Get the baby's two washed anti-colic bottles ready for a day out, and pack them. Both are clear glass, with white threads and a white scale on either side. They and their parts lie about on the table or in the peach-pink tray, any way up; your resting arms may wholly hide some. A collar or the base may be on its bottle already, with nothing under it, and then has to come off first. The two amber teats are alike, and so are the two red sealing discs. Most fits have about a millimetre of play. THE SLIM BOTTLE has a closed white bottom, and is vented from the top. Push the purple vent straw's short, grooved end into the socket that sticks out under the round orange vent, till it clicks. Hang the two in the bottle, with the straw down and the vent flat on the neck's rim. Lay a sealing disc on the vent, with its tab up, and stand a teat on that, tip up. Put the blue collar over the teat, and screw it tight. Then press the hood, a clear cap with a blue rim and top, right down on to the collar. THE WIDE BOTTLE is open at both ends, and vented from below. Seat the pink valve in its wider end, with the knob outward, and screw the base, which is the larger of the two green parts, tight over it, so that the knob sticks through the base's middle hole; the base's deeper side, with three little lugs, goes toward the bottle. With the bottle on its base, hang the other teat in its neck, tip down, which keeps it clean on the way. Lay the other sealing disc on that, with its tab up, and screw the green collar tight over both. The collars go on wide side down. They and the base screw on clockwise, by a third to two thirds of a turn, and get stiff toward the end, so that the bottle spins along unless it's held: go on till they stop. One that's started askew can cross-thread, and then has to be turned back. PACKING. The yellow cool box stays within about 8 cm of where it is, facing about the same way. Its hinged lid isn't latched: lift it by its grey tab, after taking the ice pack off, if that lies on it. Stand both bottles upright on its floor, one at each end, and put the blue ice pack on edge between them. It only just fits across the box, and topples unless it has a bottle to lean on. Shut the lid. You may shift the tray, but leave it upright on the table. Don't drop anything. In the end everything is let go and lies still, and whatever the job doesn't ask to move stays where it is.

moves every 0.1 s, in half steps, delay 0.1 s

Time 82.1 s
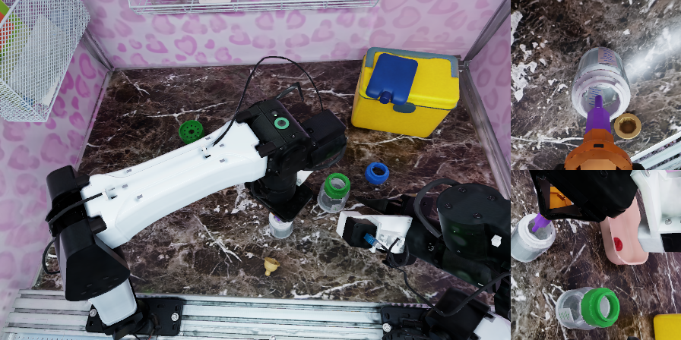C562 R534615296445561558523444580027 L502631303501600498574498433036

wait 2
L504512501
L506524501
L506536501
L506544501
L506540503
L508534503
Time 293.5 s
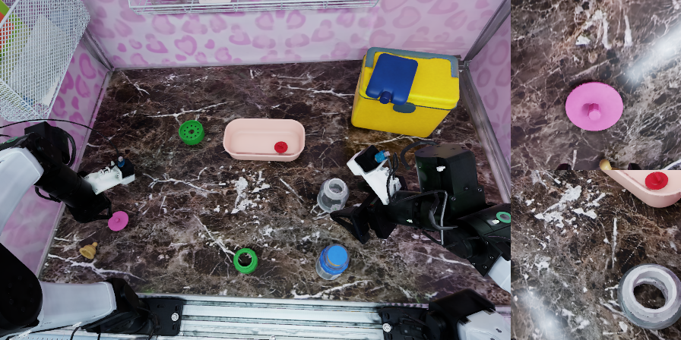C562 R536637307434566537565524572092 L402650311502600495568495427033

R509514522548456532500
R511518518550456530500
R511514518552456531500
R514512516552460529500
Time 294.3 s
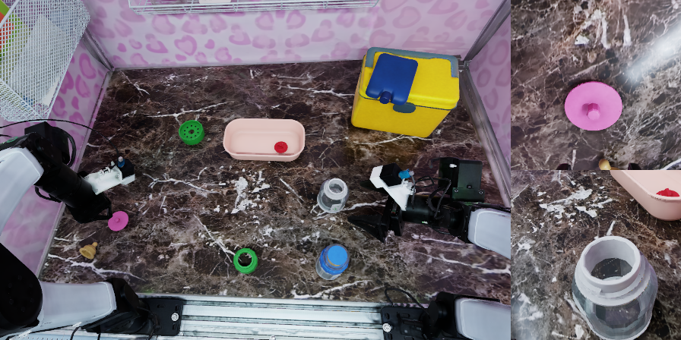C562 R545653313415544530541517590092 L402650310502600495568495427033

R505490507532480517500
R504480511532482515500
R503478509526486514500
R504482503520488515500
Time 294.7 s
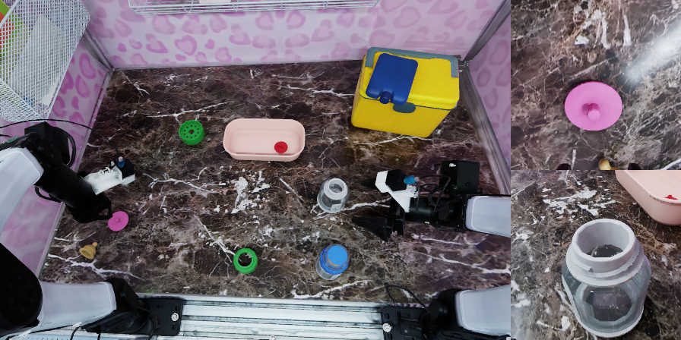C562 R547656314412538528534510593092 L402650310502600495568495427033

R502486498516488517500
R502486498513490518500
R502486498513492518500
R499482496512494516500
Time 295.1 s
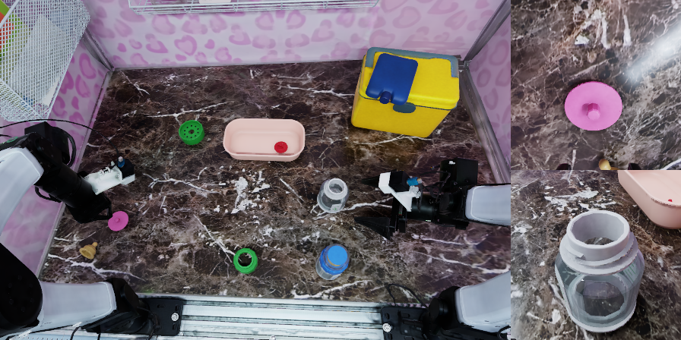C562 R548658315410536526530505595093 L402650310502600495568495427033

R497478495510496516500
R496474497508496513500
R496474497506498515500
R496474497504498515500
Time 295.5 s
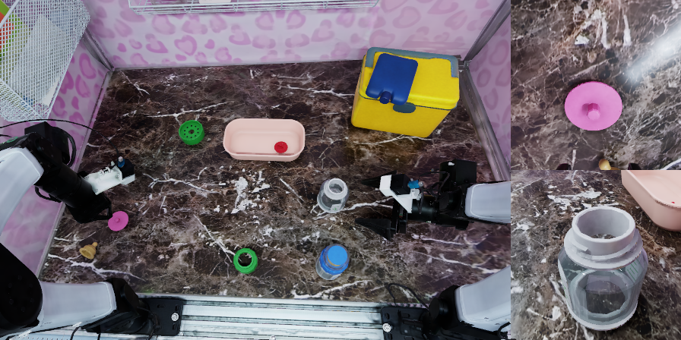C562 R548658315410535526528503596093 L402650310502600495568495427033

R496476497502498514500
R496480497502498512500
R498484498502500511500
R498490498501500506500
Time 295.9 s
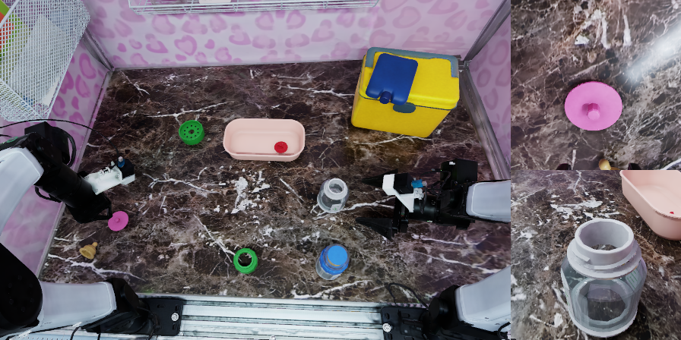C562 R548656315408530525528503596093 L402650310502600495568495427033

R498494498
hold
hold
hold
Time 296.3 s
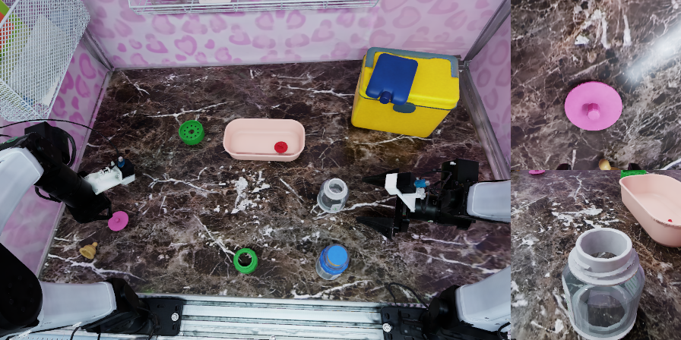C562 R548655315407528526527503596093 L402650310502600495568495427033

hold
R481508505 L496518501
R464516512 L492538501
R456516521502500498500 L490550500
R462514536507504497500 L487554504
R483510542509508495500 L488536510
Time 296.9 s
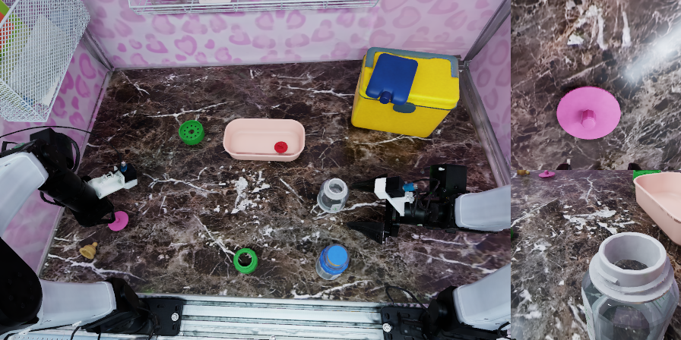C562 R541657313406526522524507597093 L402654309502600494568494427033

R488510539509510495500 L490528513
R488506537509508493500 L492526511
R481510529507506493500 L495532505
R481510527505508493500 L496532501
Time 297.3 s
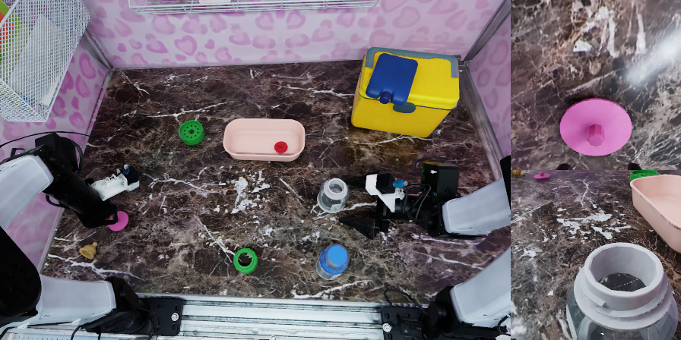C562 R538658316406526523525506597093 L401658310502600495568495427033

R488510524505508495500 L495526503
R490510525505508495500 L493522505
R490510527505508495500 L495524505
R488510524505508495500 L496524501
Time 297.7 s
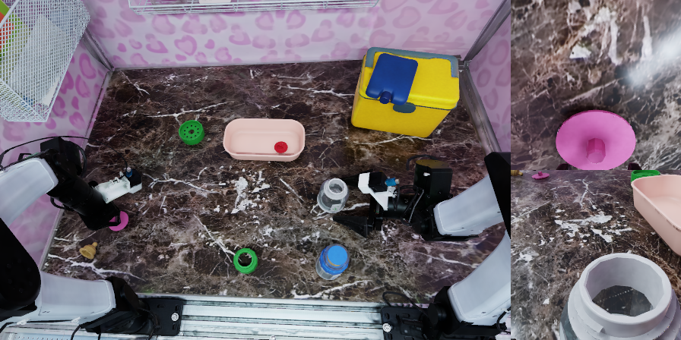C562 R535659317406526522525506597093 L401661310502600495568495427033

R490510523505508495500 L496522501
R495508521507508495500 L496520501
R499506520507508495500 L496516501
R499506518507508495500 L496512499
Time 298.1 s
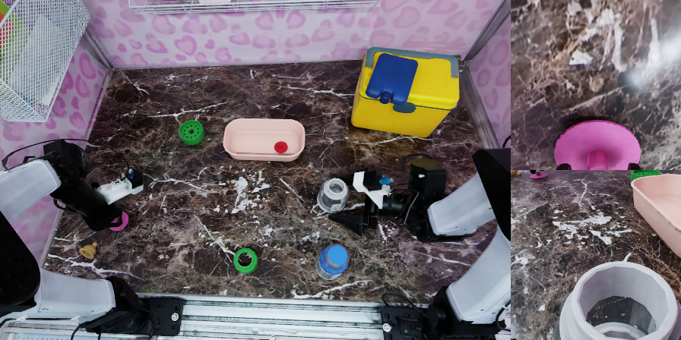C562 R533660318406526523525506597093 L401664310502600496568496427033

R501506516505508495500 L496510499
R502508514505506495500 L496510499
R502508512505506495500 L498510500
R502508512505506495500 L498508498
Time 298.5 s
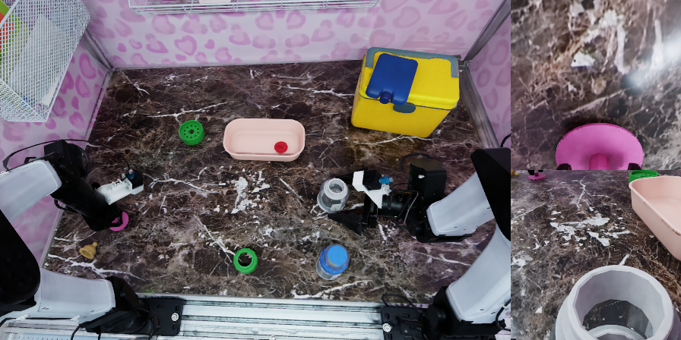C562 R533659319406526523526506596093 L401664311502600496568496427033

R502506511505506495500 L498506498
R501504508503504496500 L498504498
R501502504
hold
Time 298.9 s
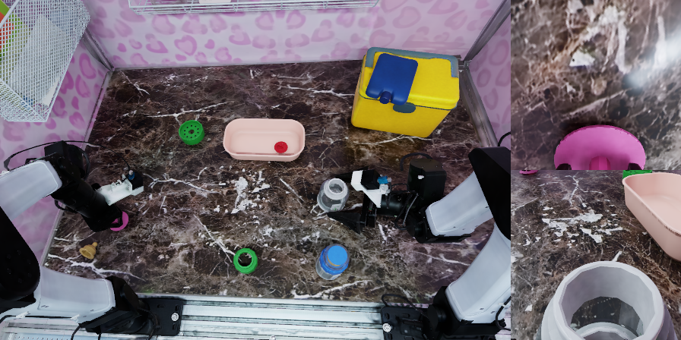C562 R533660320408528526528503596093 L400665310502600495568495427033

hold
R500500500500500500460 L500500500502500500474
R500500500500500500460 L500500500500500500474
R500500500500500500460 L500500500500500500489
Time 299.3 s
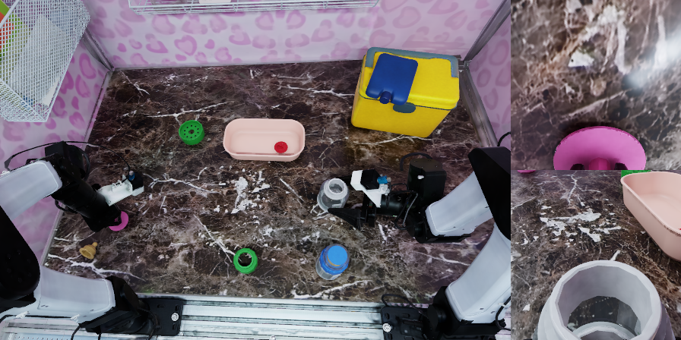C562 R534660320408528527529503596070 L400665310502600495568495427015

R500500500500498500460
R498500500500498500460
R498500500500498500460
hold
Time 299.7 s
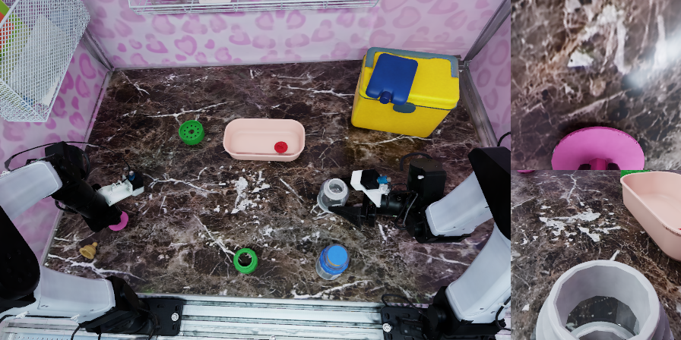C562 R534660320408528527529503596066 L400665310502600495568495427011

hold
hold
hold
hold
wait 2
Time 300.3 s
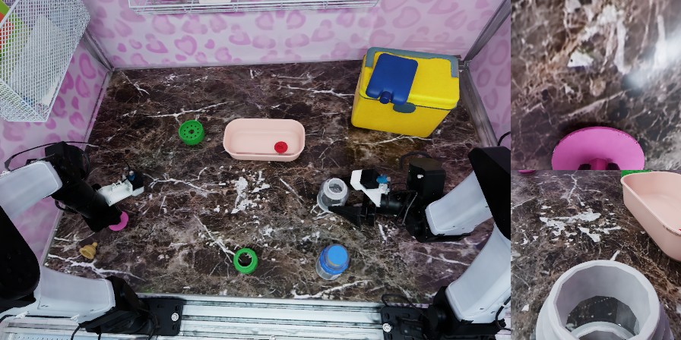C562 R533660320408528526528503596066 L400665310502600495568495427011

R499480496496500499490 L509476497502502500500
R497460495492502499490 L517452495
R491448492484502497490 L536434490506506499500
R489446494483504495490 L553422486511508498500
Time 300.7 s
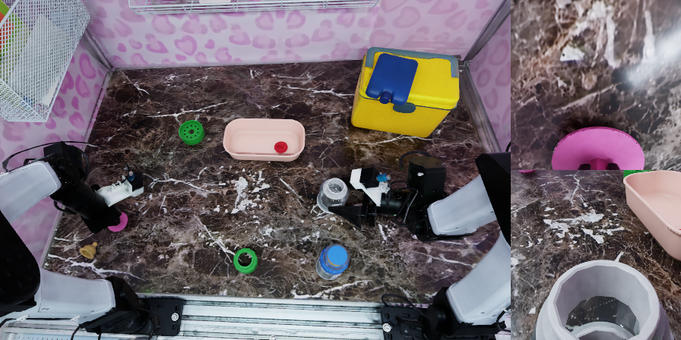C562 R533658319408529525528505596066 L401663309502600495567495426011

R493464495478506496490 L551436486509508497500
R493480493470508495490 L560446477507506495500
R491488492466508495490 L569454473507506495500
R487482494467508493490 L578452470509508495500
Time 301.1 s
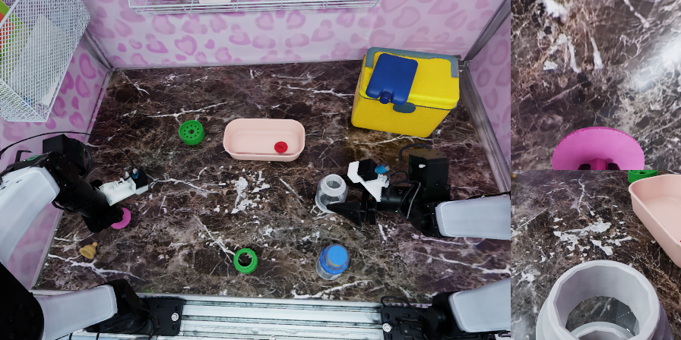C562 R531653318409534522528514595066 L409653308501600501562500421011

R492482501479508495490 L559468473507504495500
R492482499477510494490 L558472469505502495500
R490484496473510494490 L562472467503502494500
R486476498471510493490 L576462466507506495500
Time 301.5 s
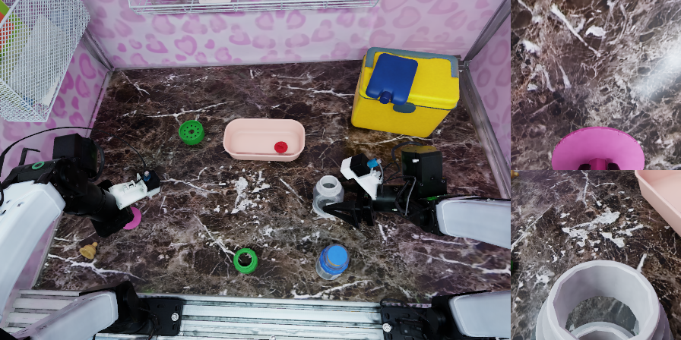C562 R529652315411541518531527591066 L419647305503600507556504418011

R491474505482508497490 L555470472507502495500
R491476503480508497490 L553468472507500495500
R490478498476510496490 L555466472507500495500
R484472497473508494490 L572458471511504496500
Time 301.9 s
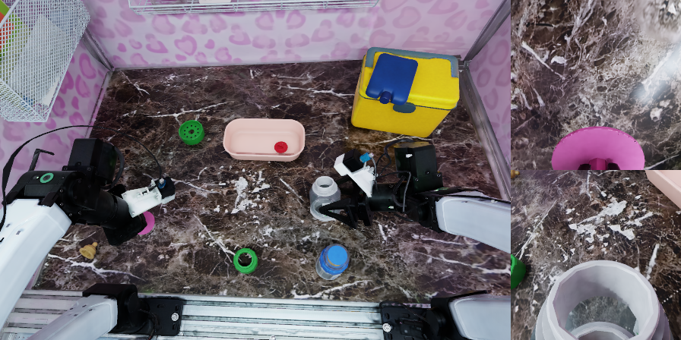C562 R527651313412546514534539586066 L429643300505599510550506414011

R489470504482508497490 L550462482511498498500
R491470505480510497490 L545458487512494500500
R490474498478510496490 L549456488514494500500
R484470497475508494490 L563448484516500499500
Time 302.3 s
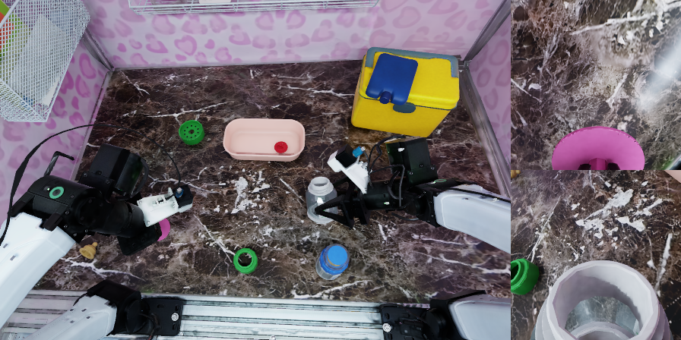C562 R525650312414551509537549579066 L439639296508599512544508411011

R488470502484508497490 L544456491514496498500
R489470502482508497490 L539456494516492499500
R490472498478510496490 L546456491516492499500
R484468499474510496490 L565448486519500497500
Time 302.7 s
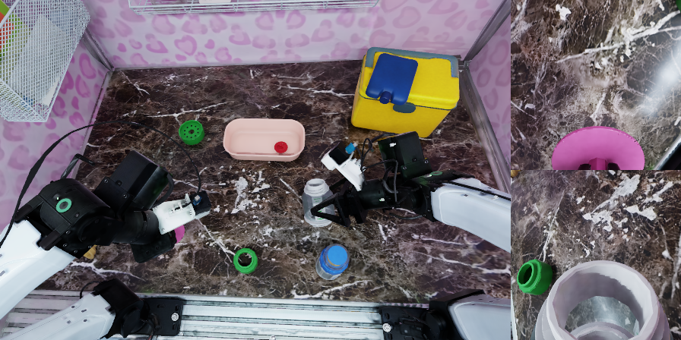C562 R523648310416555504541558571066 L449633292509598516538511408011

R487468504482508497490 L547458495517494497504
R488472502480508497490 L543460499517492497500
R488474498476508496490 L547456497519492497500
R484474497472508496490 L566448490521500495500
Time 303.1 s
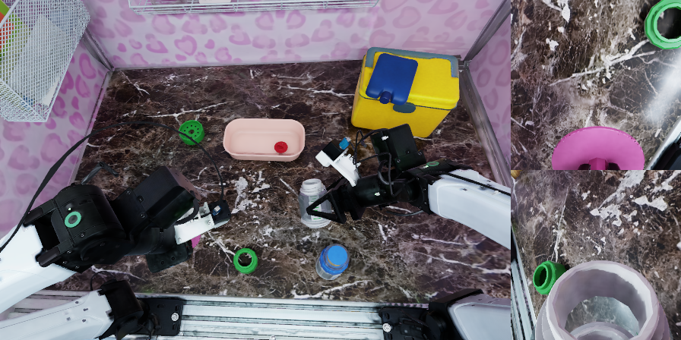C562 R521646308418557499544565562066 L458628288511597520533516407011

R488478500480508497490 L551456498517496495500
R488482498479508495490 L547456499517494495500
R486482496475508494490 L551454498519496495500
R482476497471510493490 L568446491521502493500
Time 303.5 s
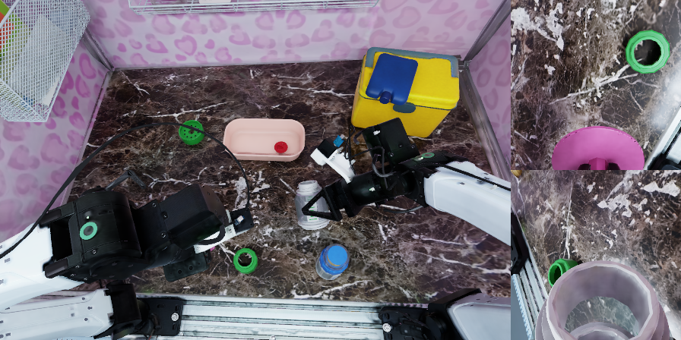C562 R518644306420559493548571552066 L468623285512596525528520406011

R488480502480508497490 L551456498517500493500
R486480496472510496490 L549456500517496493500
R483478491465510492490 L553452498519498493500
R483476495470508495490 L549456498519500493500
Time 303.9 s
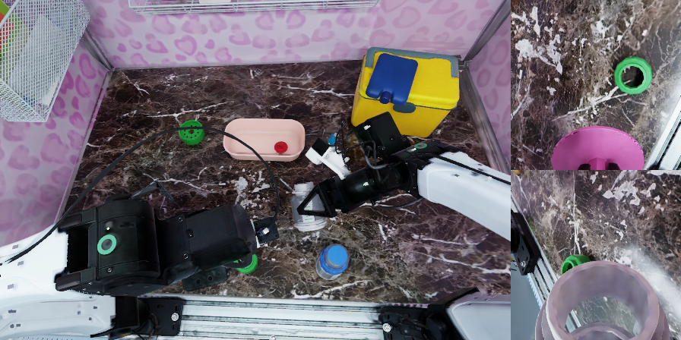C562 R516642305422561486552575541066 L477618282515595529524525406011

R479474493466510495490 L540462500517500493500
R480476489461510494490 L528468504515496494500
R472476483453510492490 L521472509513494494500
R470476483449512492490 L515476508511496494500
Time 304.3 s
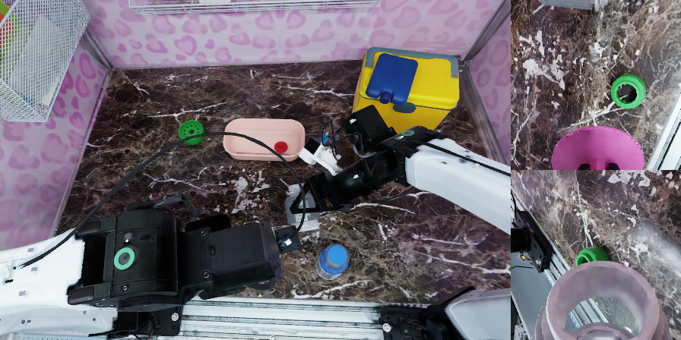C562 R513640303425562478557578526066 L484615280516593532521529406011

R471478477446512493490 L504482511509494493500
R470478475444512493490 L504482511509494493500
R470478475444512495490 L504482511509496493500
R468476475442512495490 L504482511509496493500
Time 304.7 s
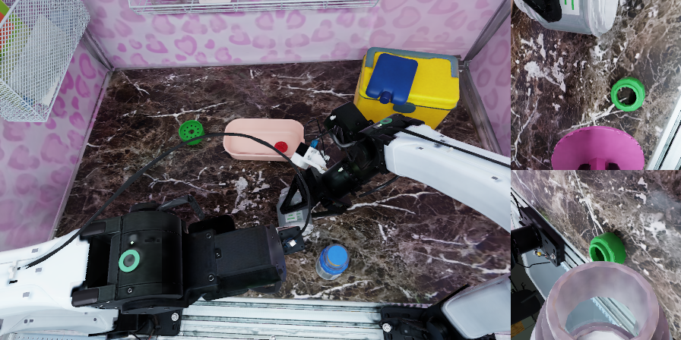C562 R509639300428561466563577504066 L484615280516593533521529407011

R468476475442514495490 L505482509507496495500
R468474475442514495490 L505486505505498495500
R468474475442514495490 L502492502
R468472475440514494490
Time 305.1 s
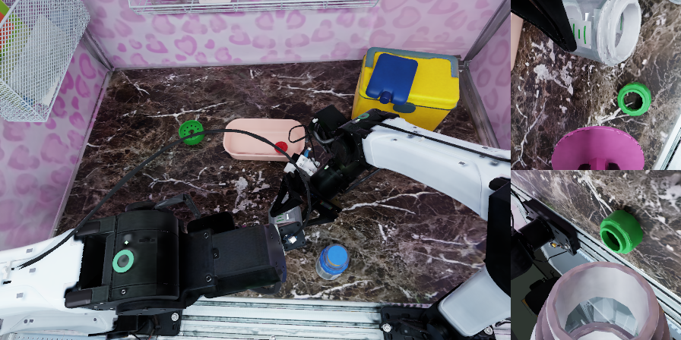C562 R504639296430555455568571481066 L485612281518592536523532408011

R468472475440514494490
R468472475440514494490
R468472475440514494490
R467472476438514494490
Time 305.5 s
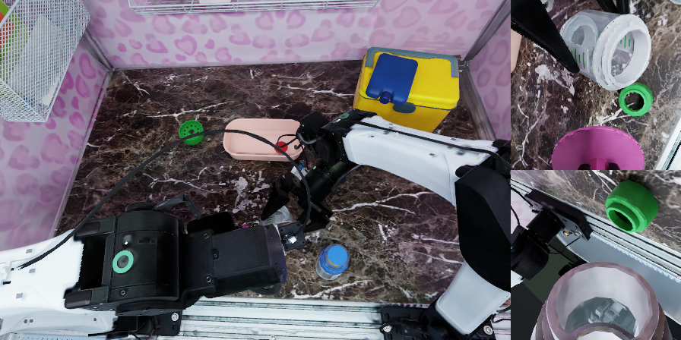C562 R500638293430546446570560461066 L485612281518591537523532408011

R465470476438514494490
R467470478438514494490
R476470484452510496490
R478470488456510497490
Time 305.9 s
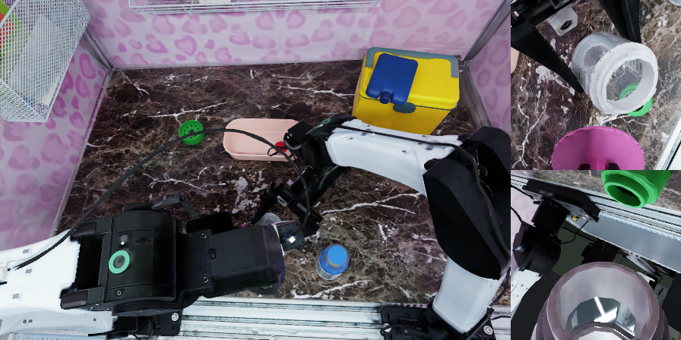C562 R496638289430535438571544444066 L485612281518591537523532408011

R480470489458510497490
R478472486458510497490
R484474489466508499490
R483474493466510499490
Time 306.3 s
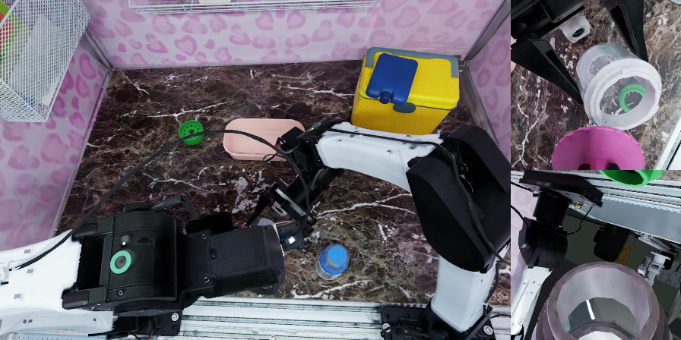C562 R493636287429528435570532437066 L485612281518591537523532408011

R483474495466510499490
R483476493466510499490
R483480495470508499490
R486482498472508499490
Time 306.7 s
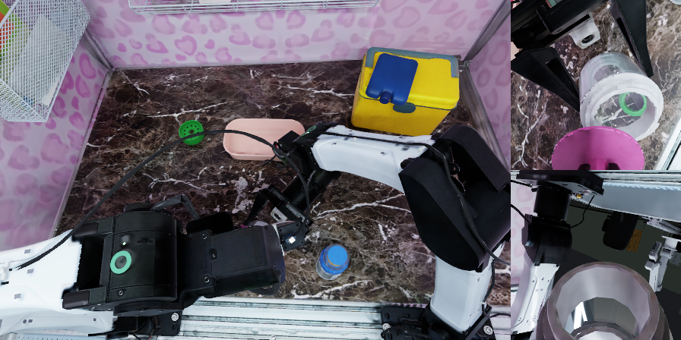C562 R491635286428523434569522432066 L485612281518591537523532408011

R490486498478506500490
R492486501483506503490
R494486501487504504490
R496486501489504504490
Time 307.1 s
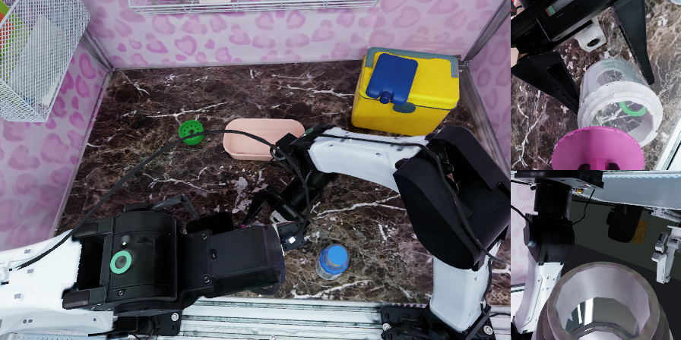C562 R490635285428520434569517429066 L485612281518591537523532408011

R496486501489504504490
R496486501489504504490
R498488502491504503490
R500492500494502501490
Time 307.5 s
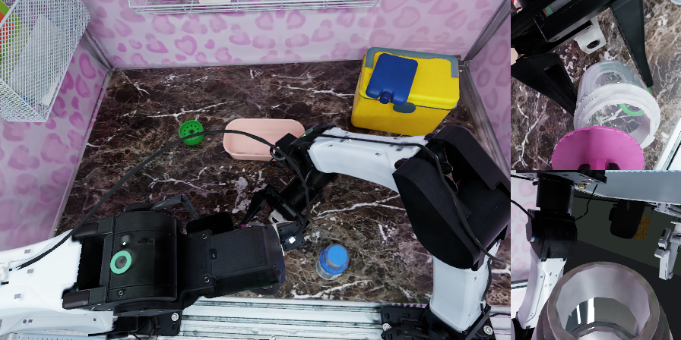C562 R489634285427517434568516428066 L485612281518591537523532408011

R500496500
hold
hold
hold
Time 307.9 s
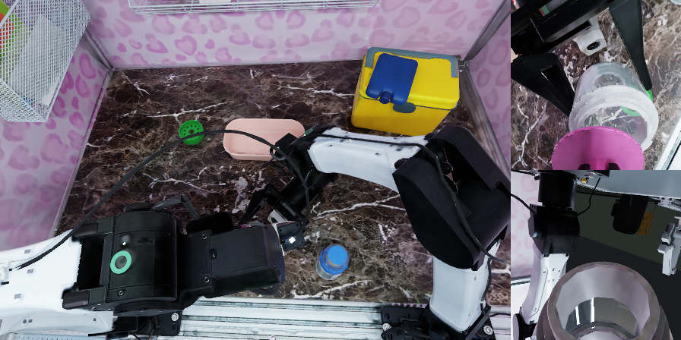C562 R489633285426515435567516428066 L485612281518591537523532408011

hold
L500506498
L503512496
L503516494
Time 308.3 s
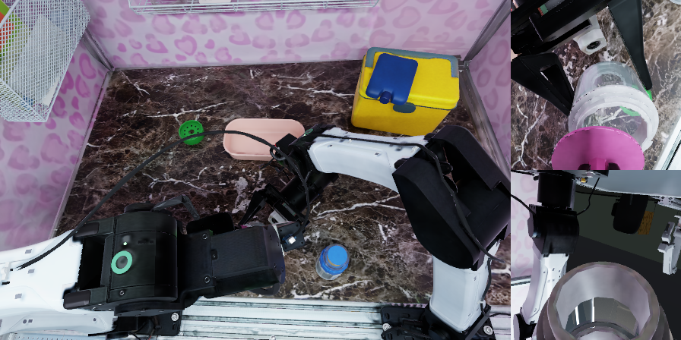C562 R489633285426515434567515427066 L485613281518591536523532408011

L503512494
L505512495502498498500
L505510495
L505506497
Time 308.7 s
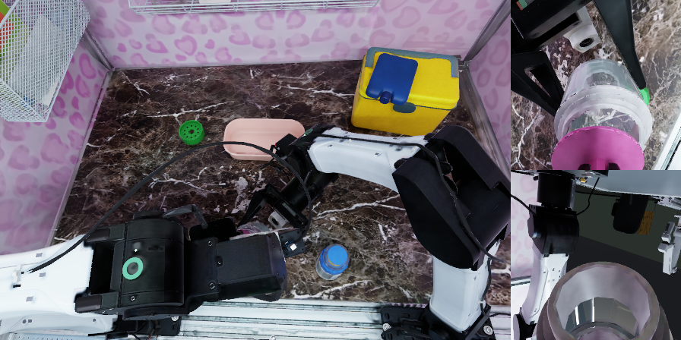C562 R489633285426515434567515427066 L485616279517592536521532408011

L502502502503494496500
L501498504503494496500
L499498504
L499496504
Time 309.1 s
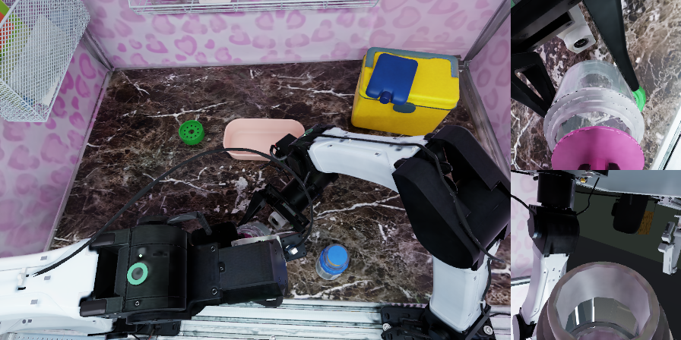C562 R489633285426515434567515427066 L485617279517592536522532408011

L499496504
L499496504
L499496506
L499498504
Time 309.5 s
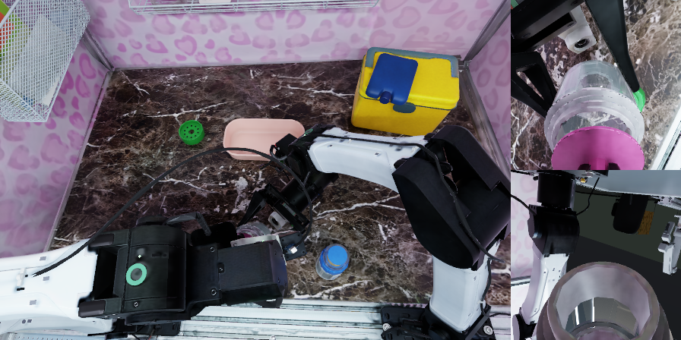C562 R489633285426515434567515427066 L485617279518592536523532408011

L499498504
hold
hold
hold
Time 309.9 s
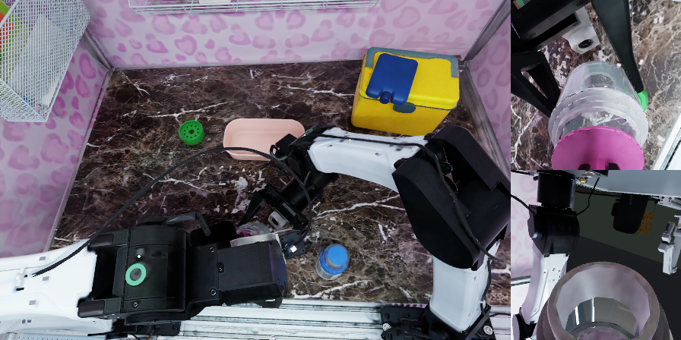C562 R489633285426515434567515427066 L485617279518591537524533409011

hold
L502504502
L503510505
L503514507
L505516507
L505512507
L505510507
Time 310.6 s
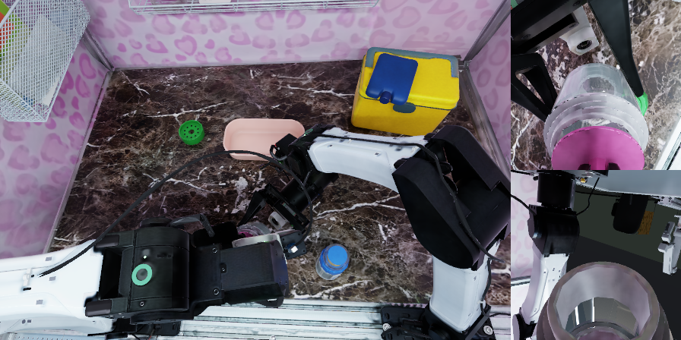C562 R489633285426515434567515427066 L486618279518591537524533409011

L503512507
L503512507
L501510504
L502508502
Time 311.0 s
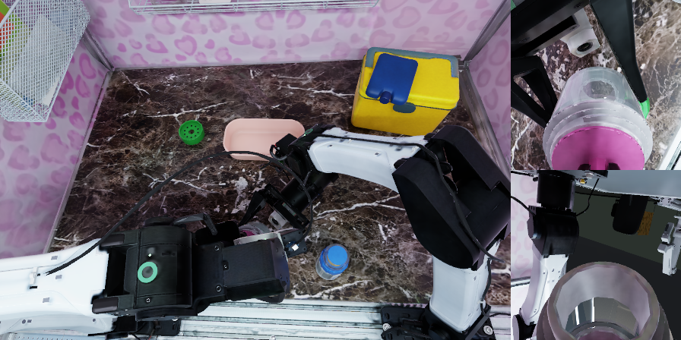C562 R489633285426516434567515428066 L486620280518591538524533409011

L502506502
L502506502
L502504502
L500504502
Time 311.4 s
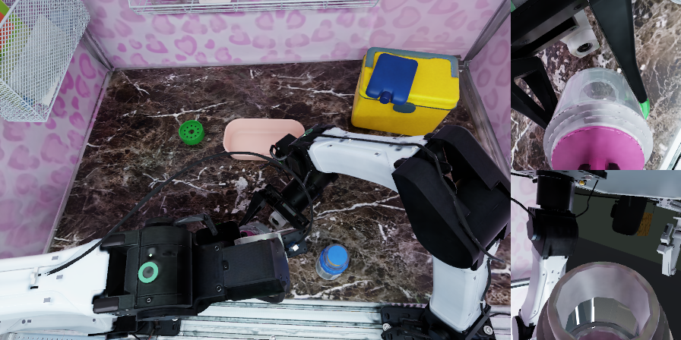C562 R489633285426516434568514428066 L486620280518591538524533409011

L500506502
L500506502
L500506500
R498496498 L500504500
